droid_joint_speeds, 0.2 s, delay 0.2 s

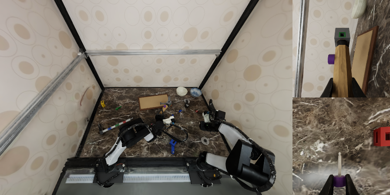R joints -24 74 36 -31 -8 -14, 249 -388 53, 38 -1 -93, -15 -99 -5, 17. L joints -59 129 54 73 -44 77, 357 -68 111, 96 -27 -2, -8 -20 -98, 28. Camera -55 64 799, 63 -1 -77, -1 -100 0

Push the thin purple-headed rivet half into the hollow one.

[0.12, -0.21, -0.11, -0.09, -0.27, 0.01, 1.00, 0.03, -0.25, -0.22, -0.23, 0.13, -0.40, 1.00]
